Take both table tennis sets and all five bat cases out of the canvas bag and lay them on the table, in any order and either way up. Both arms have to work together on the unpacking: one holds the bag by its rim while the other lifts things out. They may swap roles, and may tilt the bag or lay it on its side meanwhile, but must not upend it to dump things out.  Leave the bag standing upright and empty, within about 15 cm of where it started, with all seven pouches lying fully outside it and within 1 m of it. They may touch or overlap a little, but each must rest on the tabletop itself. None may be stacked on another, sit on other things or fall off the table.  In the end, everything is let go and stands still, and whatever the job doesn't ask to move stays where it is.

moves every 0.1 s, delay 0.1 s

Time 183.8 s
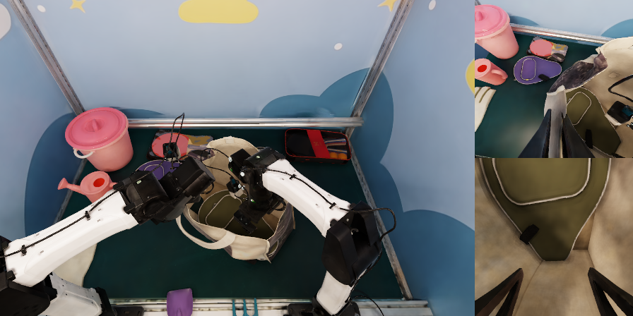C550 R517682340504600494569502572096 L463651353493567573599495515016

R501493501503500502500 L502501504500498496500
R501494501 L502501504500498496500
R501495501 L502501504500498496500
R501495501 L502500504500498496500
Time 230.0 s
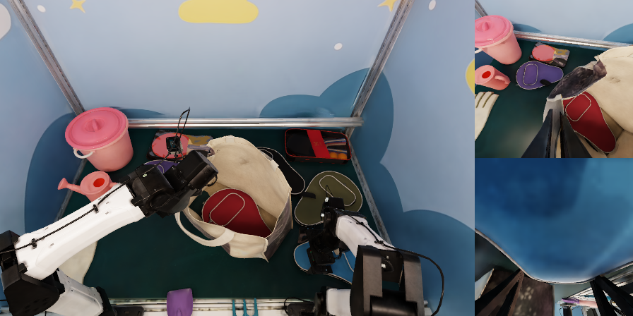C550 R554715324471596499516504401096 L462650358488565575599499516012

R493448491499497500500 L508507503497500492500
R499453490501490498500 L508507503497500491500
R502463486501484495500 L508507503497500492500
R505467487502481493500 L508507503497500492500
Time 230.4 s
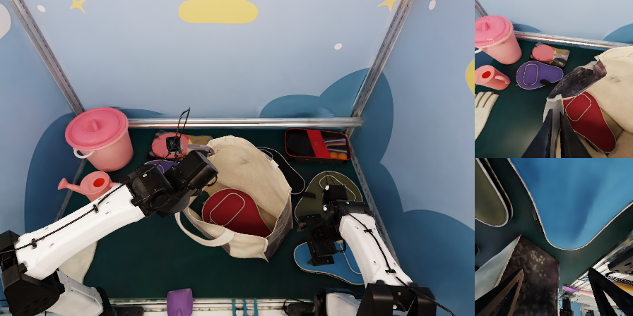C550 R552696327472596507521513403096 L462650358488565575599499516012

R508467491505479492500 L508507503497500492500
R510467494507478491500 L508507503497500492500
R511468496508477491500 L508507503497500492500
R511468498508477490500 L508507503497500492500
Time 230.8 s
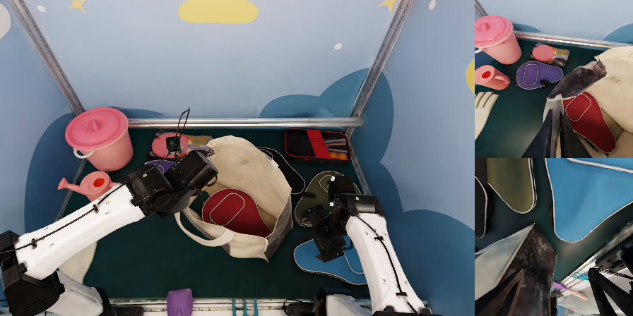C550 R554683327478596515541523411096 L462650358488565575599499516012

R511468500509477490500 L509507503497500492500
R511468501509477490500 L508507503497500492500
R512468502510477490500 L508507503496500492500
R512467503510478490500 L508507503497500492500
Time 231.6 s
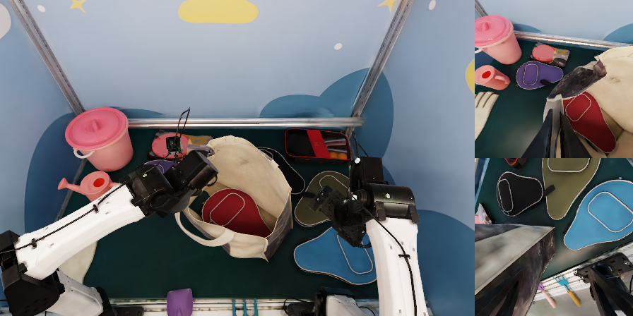C550 R560658330486592536577533445096 L462650358488565575599499516012

R508468508511476491500 L508507503497500491500
R505469510511475491500 L508507503496500492500
R498473510511475492500 L508507503497500492500
R492474511511475493500 L508507503497500492500
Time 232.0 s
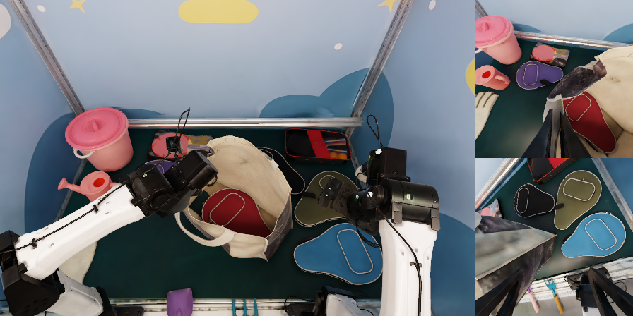C550 R562645332488588547589530466096 L462650358488565575599499516012

R484478511510475493500 L508507504497499492500
R478479512510475493500 L508507503497500492500
R469484513508473493500 L508507503496500492500
R465486513507474493500 L508507503496500492500
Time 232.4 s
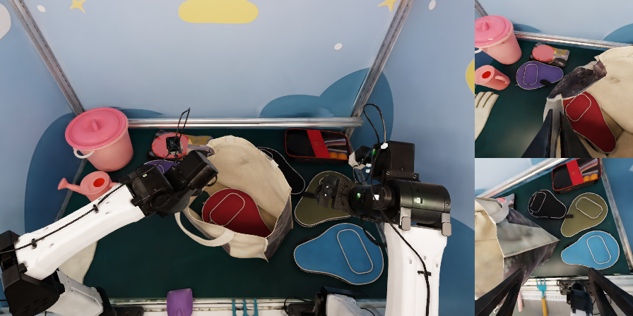C550 R556637333482583553596525493096 L462650358488565575599499516012

R461489514506476492500 L509507503497500492500
R460491514506479492500 L508507503497499492500
R470496516504486493500 L508507504497499492500
R470498518504489494500 L509507503496500492500
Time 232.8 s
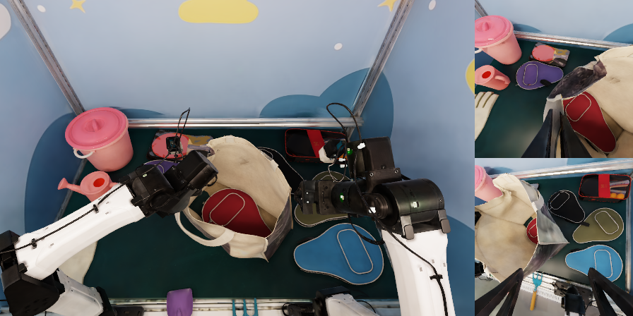C550 R542633332472581552596518523096 L462650358488565575599499516012

R466498518505490494500 L509507503496500491500
R461498517505489495500 L509507503497500492500
R459498518506489495500 L508507503497500492500
R459496518506490495500 L508507504497499492500
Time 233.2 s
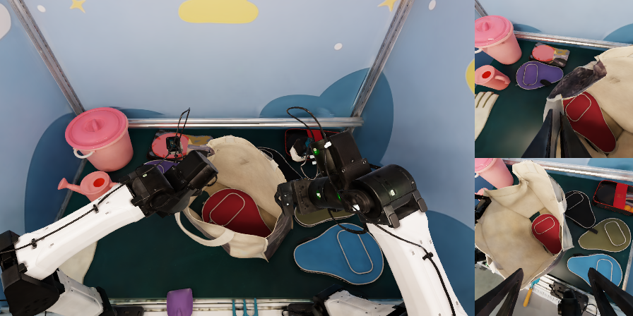C550 R531633333470582548592511538096 L462650358488565575599499516012

R458496518506489496500 L508507503497500492500
R456500518506488495500 L509507503496500492500
R455505517505486494500 L509507503496500492500
R463505516505489495500 L509507503497500492500
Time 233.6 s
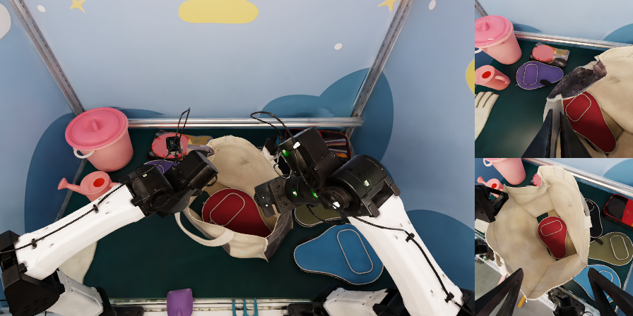C550 R518633334467582546585505552096 L462650358488565575599499516012

R475517516498490493500 L508507503497500492500
R485529515492492490500 L508507503497500492500
R490541513487490487500 L508507503496500492500
R493550509482489485500 L509507503496500491500
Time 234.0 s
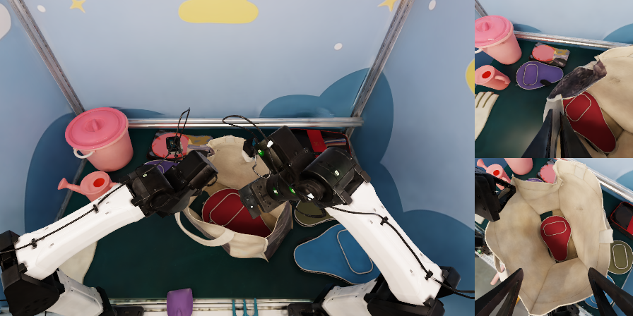C550 R513639337471587540580499560096 L462650358488565575599499516012

R496540506486492489500 L508507503497500492500
R498544503485491489500 L508507503497499492500
R500548502483491488500 L508507504497499492500
R500544503484492490500 L508507503497500492500
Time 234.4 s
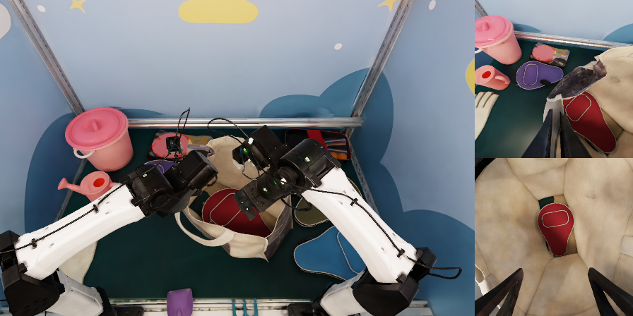C550 R512648338479594527575498566096 L462650358488565575599499516012

R501549504485494490500 L509507503496500491500
R502551502486495491500 L509507503496500491500
R503550502487496492500 L508507503497500492500
R502553506488498492500 L508507504497499492500
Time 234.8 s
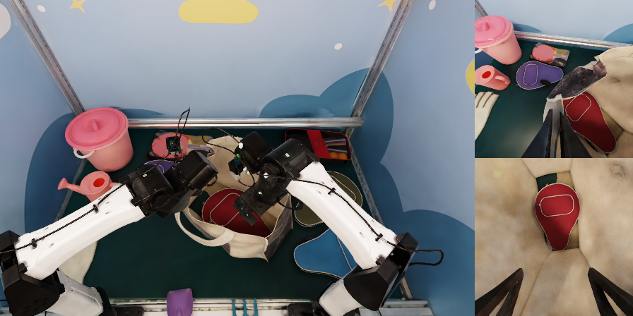C550 R514661337489598514572498569096 L462650358488565575599499516012

R502555507489499493500 L508507504497499492500
R503554507490499494500 L508507503497500492500
R502544507492499495500 L508507503496500492500
R502538507493499496500 L509507503496500492500
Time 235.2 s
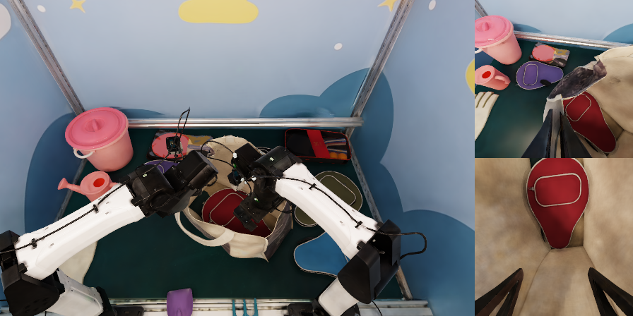C550 R516674338496600506572499570096 L462650358488565575599499516012

R502535506494499497500 L508507503497500492500
R504535504493500496500 L508507503497500492500
R504533503493500496500 L508507503497500492500
R503530502493500497500 L508507503497500492500
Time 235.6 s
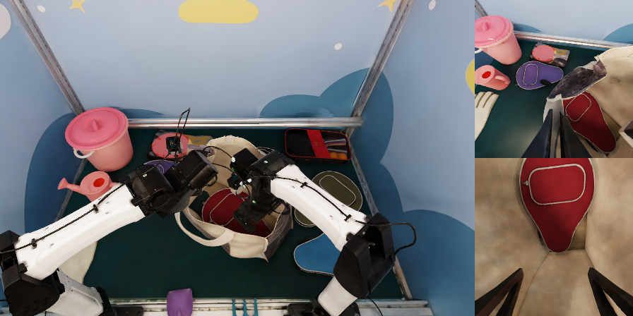C550 R515680340498600503571499570096 L462650358488565575599499516012

R503527501494500497500 L508507503496500492500
R504525501494500497500 L509507503496500491500
R504525501494500497500 L509507503496500492500
R505525500493500497500 L508507503497500492500
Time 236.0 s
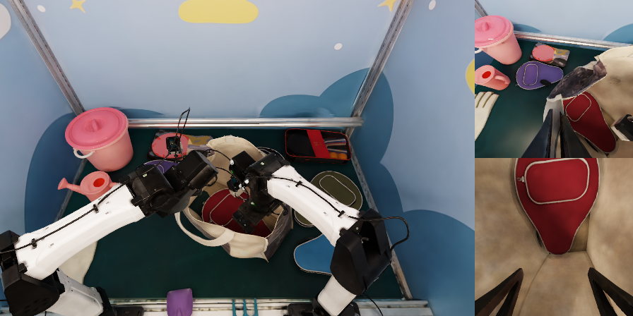C550 R515683340499600502571499570096 L462650358488565575599499516012

R506526499493500497500 L508507504497499492500
R505523499494500497500 L508507504497499492500
R504519498494500497500 L508507503497500492500
R504516499495500498500 L508507503497500492500
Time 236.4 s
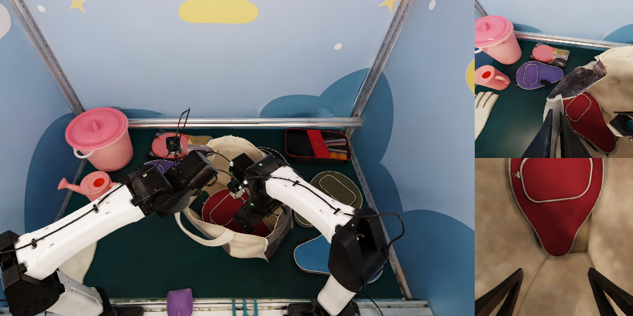C550 R516686340500600501571499570096 L462650358488565575599499516012

R504516498495500498500 L509507503496500492500
R504515498495500498500 L509507503496500492500
R504515498495500498500 L509507503496500491500
R504515498494500498500 L508507503497500492500
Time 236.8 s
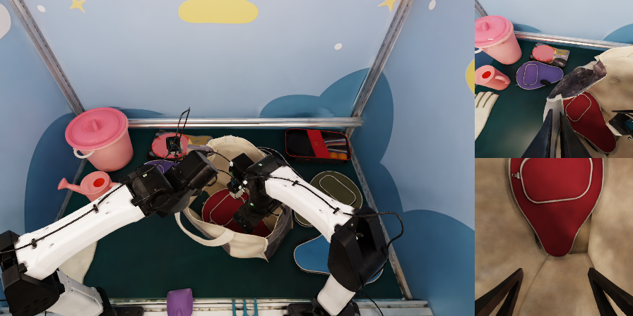C550 R516686341500600501571499570096 L462650358488565575599499516012

R504515498494500498500 L508507503497500492500
R504515498494500498500 L508507504497499492500
R505515498495500498500 L508507503497500492500
R505514498495500498500 L508507503497500492500
R504513497495500498500 L508507503497500492500
R503511497496500498500 L509507503496500492500
R503510498496500498500 L509507503496500491500
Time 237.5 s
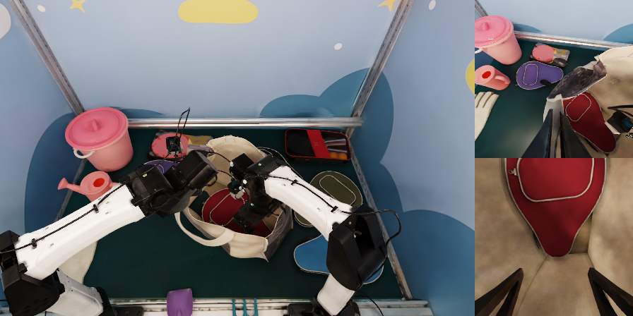C550 R516687341501600499571500570096 L462650358488565575599499516012

R503510498496500498500 L509507503496500492500
R503510497496500499500 L508507503497500492500
R503509497497500499500 L508507504497499492500
R503509497497500499500 L508507504497499492500
R503509498497500499500 L508507503497500492500
R503508498497500499500 L509507503496500492500
R502508498497500499500 L509507503496500491500
R502508498497500499500 L509507503496500492500
R503508498497500499500 L508507503497500492500
R502508498497500499500 L508507504497499492500
R502508498497500499500 L508507504497499492500
R502508498497500499500 L508507503497500492500
R507523495492498494500 L509507503497500492500
R511537492488496490500 L509507503496500491500
R512540491487496489500 L509507503496500491500
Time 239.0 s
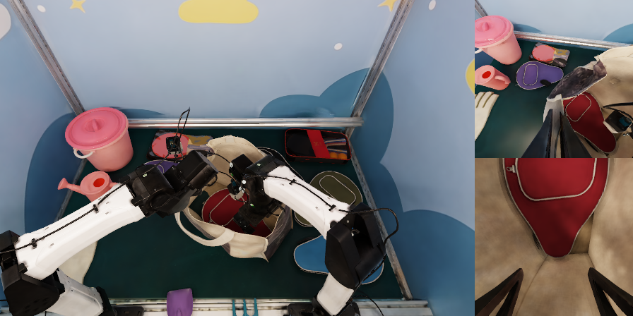C550 R517691340504600495570500571096 L462650358488565575599499516012

R514543490487495487500 L508507503497500492500
R515541492488495487500 L508507504497499492500
R514537493489495488500 L508507504497499492500
R513538492489495488500 L508507503497500492500
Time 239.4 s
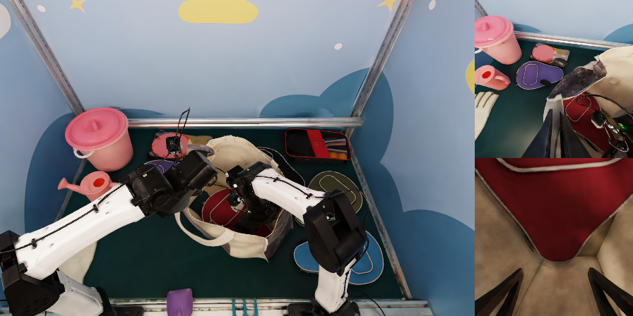C550 R520704338517597482567502574096 L462650358488565575599499516012

R512537493491495489500 L509507503496500492500
R510537494493496491500 L509507503496500491500
R509535495494497493500 L509507503496500491500
R507524496496498495500 L508507503497500492500
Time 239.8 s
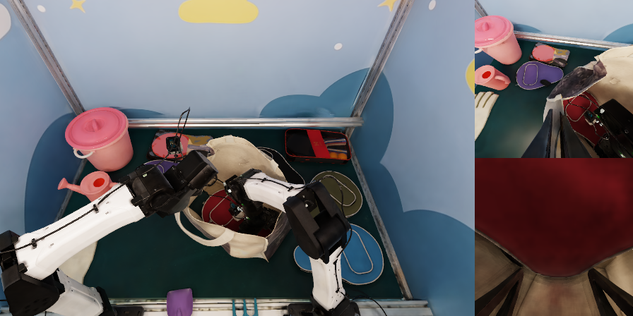C550 R522714337525594476566502575096 L462650358488565575599499516012

R505514497497499497500 L508506504497499492500
R504509497 L508507504497499492500
R501509501499500499500 L508507503497500492500
R497509505500501500500 L508507503497500492500
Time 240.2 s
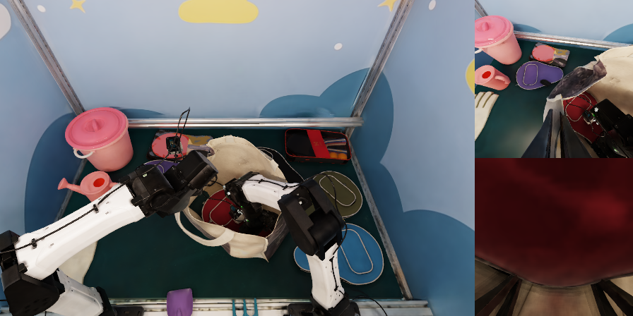C550 R522716337526593476565502576096 L462650358488565575599499516012

R497509505 L509507503496500492500
R494509508501501501500 L509507503496500492500
R492509511502502501500 L508507503496500492500
R490509513502502502500 L508507503497500492500
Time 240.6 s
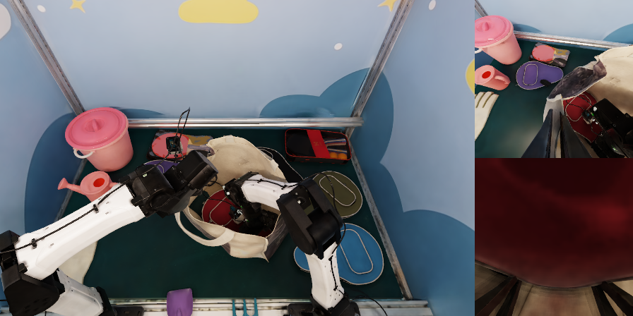C550 R522716337527593475565502576097 L462650358488565575599499516012

R490509512503502502500 L508507503497500492500
R490509512503503503500 L508507503497499492500
R490509512503503503500 L508507503497500492500
R488509514504503504500 L508507503496500492500
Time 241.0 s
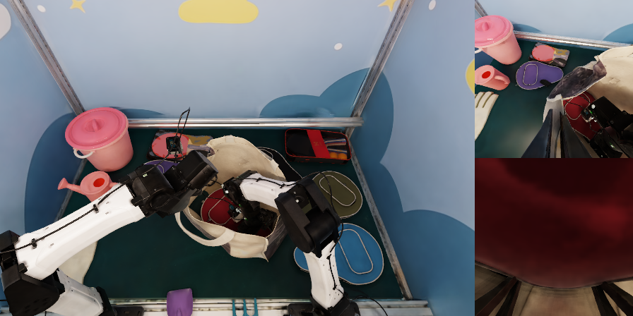C550 R521716339526593475566502575097 L463650358489565575599499516012

R488509515504504504500 L508507503496500492500
R490509512503503503500 L508507503497500492500
R491509511503503503500 L508507503497499492500
R492509511503503503500 L508507503497499492500
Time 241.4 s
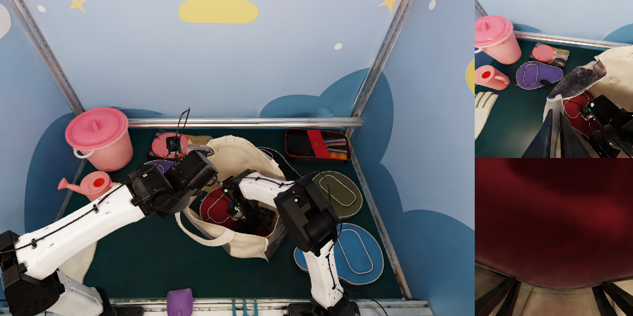C550 R520716340526594476566501575097 L463650358489565575599499516012

R492509511503503503500 L508507503496500492500
R492509510503503503500 L508507503496500492500
R492509510503503503500 L508507503496500492500
R492509510503503503500 L508507503497499492500
R492509510503503503500 L508507503497499492500
R492509510503503503500 L508507503497499492500
R493508509503503502500 L508507503496500492500
R494507509503503503500 L508507503496499492500
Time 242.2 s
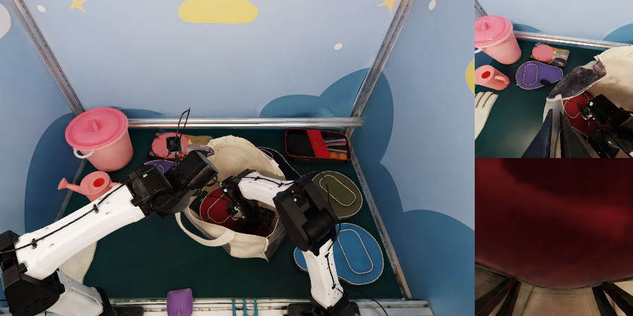C550 R520717340526593475566501575097 L463650357489565575599499516012

R494507509503502503500 L507507504497499492500
R494507508503502503500 L507507504497499492500
R491507512503503503500 L507507504497499492500
R489507516503504503500 L507507504497499492500
R489507516503504503463 L507507504496499492500
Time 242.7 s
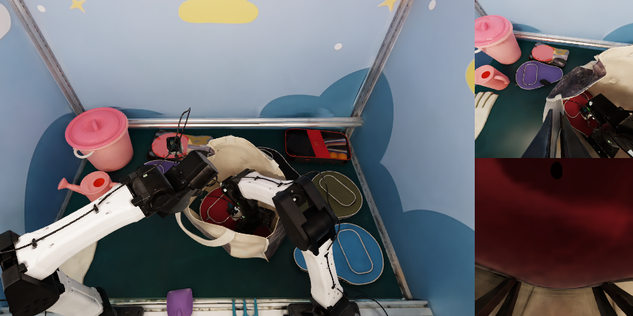C550 R520717340527593474567501574097 L463650357489565575599499516012

R489507515504504504463 L507507504496499492500
R492506510504503503465 L506507503497499492500
R493505509503503503466 L505506503497499493500
R494505508503503503466 L505506503497499493500
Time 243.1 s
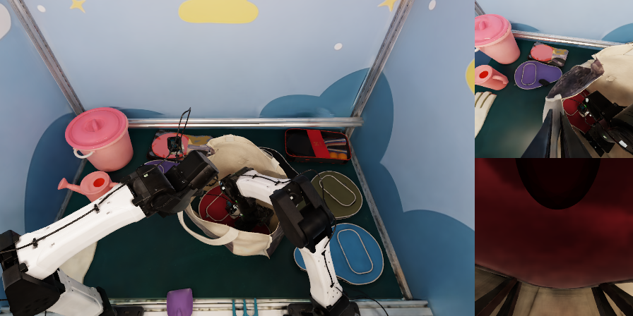C550 R518717342526593475567501574095 L464650358490565575599498515012

R495493499505503505490 L505506503497499493500
R496481489507503507490 L504506503497499493500
R497466483511504511490 L504506503497499493500
R496453479513505513490 L504506503497499493500
R497442479514504514490 L505506503497499493500
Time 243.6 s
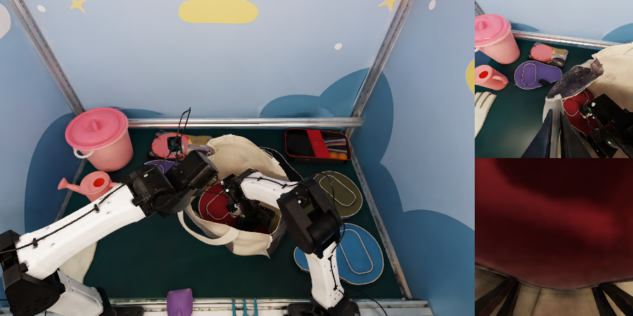C550 R518712341516597484570500571095 L463650358490565575599498515012

R498441477514503515490 L505506503497499493500
R499445477513503513490 L505506503497499493500
R500449478513504510490 L505506503497499493500
R499453480512504508490 L505506503497499493500
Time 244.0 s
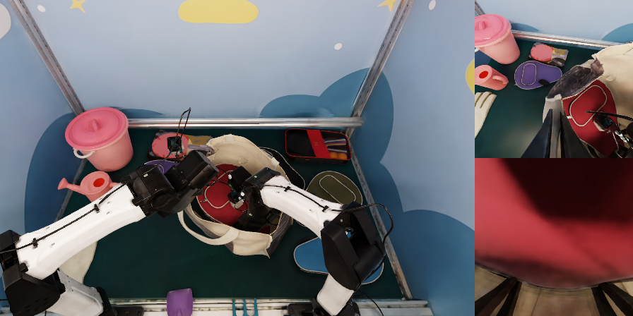C550 R515693338499600503573499568095 L463650358490565575599498516012

R502456481511505505490 L505506502497499493500
R506459485510504500490 L505506502497499493500
R508458491510504495490 L505506503497499493500
R508457493510503493490 L505507502496499492500
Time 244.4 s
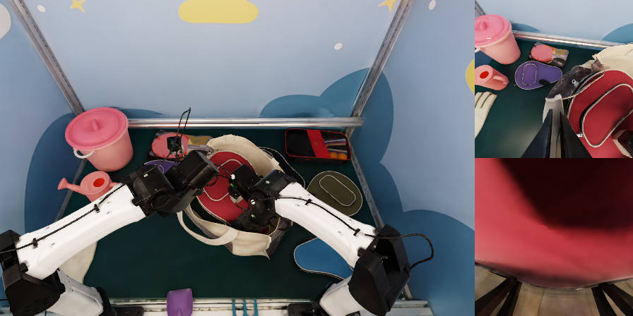C550 R513681335493599515576495565095 L463650358489565575599498516012

R511457493510503491490 L506507502496499492500
R514471493507503492490 L506507502496499492500
R515482492504502493490 L506506502497499492500
R514493490501501494490 L507506502497500492500
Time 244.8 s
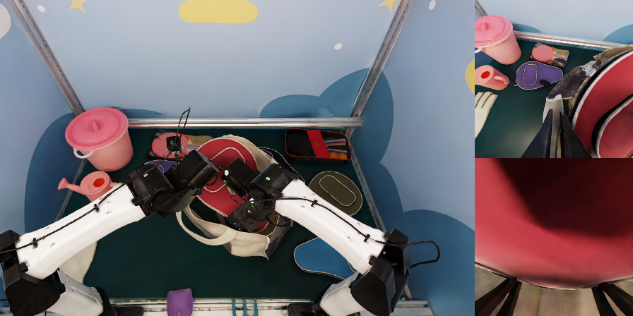C550 R513672336497597524577487562095 L463650358489565575599498516012

R512494491501500495490 L507506502496500492500
R509494491500499497490 L507507502496500492500
R508494492500498497490 L507506502496500492500
R508494492500498497490 L507506502497500492500
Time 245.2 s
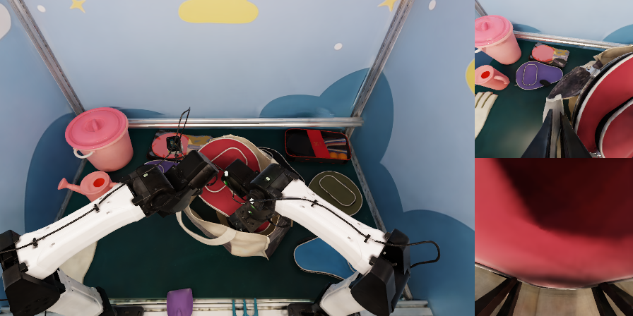C550 R514672336499597524578485561095 L463650358489565575599498516012

R508494492500498497490 L507506502497500492500
R508494492500498497490 L507506502497500492500
R508494492500498498490 L507506502496500492500
R508494492 L507506502496500492500
R507494492 L507506502497500492500
R506494492 L507506502497500492500
R506494492 L507506502497500492500
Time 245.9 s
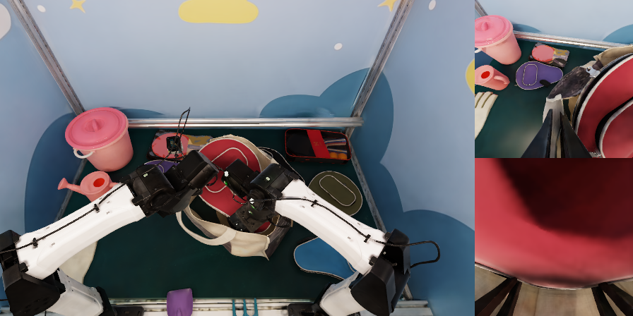C550 R514672336500597524578485561095 L463650358489565575599498516012

R505495493 L507506502496500492500
R504496493 L507506502496500492500
R504496493 L507506502497500492500
R504496493 L507506502497500492500
R503496493 L507506502497500492500
R503496493 L507506502496500492500
R504496493 L507506502496500492500
R504496493 L507506502496500492500
R503496493 L507506502497500492500
R503496493 L507506502497500492500
R503496493 L507506502497500492500
R505481494502502502490 L507506502496500492500
R507466495504506505490 L507506502496500492500
